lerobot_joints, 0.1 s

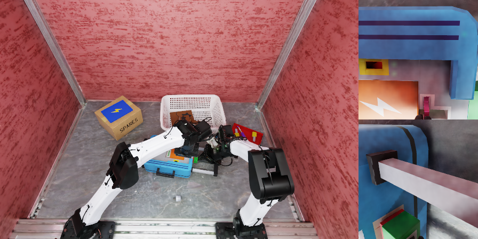R joints 7 97 52 -30 -41 23, 304 -155 62, 11 67 -73, -12 -72 -68, 0. L joints -55 138 131 -76 -11 -46, 310 -84 101, 23 0 -97, -15 -99 -4, 0. Camera -135 -45 882, 64 -1 -77, 1 -100 1
{"right_j1.pos": 7.5, "right_j2.pos": 97.4, "right_j3.pos": 52.1, "right_j4.pos": -30.0, "right_j5.pos": -41.4, "right_j6.pos": 22.5, "right_grip.pos": 0, "left_j1.pos": -54.7, "left_j2.pos": 137.7, "left_j3.pos": 131.1, "left_j4.pos": -75.7, "left_j5.pos": -11.2, "left_j6.pos": -45.5, "left_grip.pos": 0}

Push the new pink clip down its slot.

{"right_j1.pos": 7.5, "right_j2.pos": 97.4, "right_j3.pos": 52.1, "right_j4.pos": -30.0, "right_j5.pos": -41.4, "right_j6.pos": 22.5, "right_grip.pos": 0, "left_j1.pos": -54.7, "left_j2.pos": 139.8, "left_j3.pos": 131.5, "left_j4.pos": -75.9, "left_j5.pos": -11.2, "left_j6.pos": -45.5, "left_grip.pos": 0}
